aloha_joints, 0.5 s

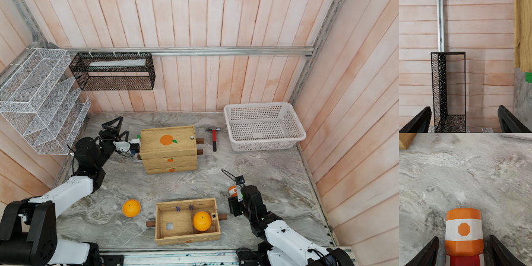R joints 21 54 7 4 4 3, 238 -226 23, 70 20 -69, 27 -96 0, 63. L joints -4 82 40 43 17 90, 437 226 251, 93 -36 -1, 0 1 -100, 77. Camera -119 -62 882, 63 -1 -77, -2 -100 0
[-0.067, 1.425, 0.691, 0.742, 0.295, 1.576, 0.82, 0.371, 0.950, 0.116, 0.071, 0.071, 0.059, 0.67]

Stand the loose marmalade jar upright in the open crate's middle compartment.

[-0.067, 1.425, 0.691, 0.742, 0.295, 1.576, 0.83, 0.367, 0.959, 0.117, 0.070, 0.059, 0.048, 0.66]
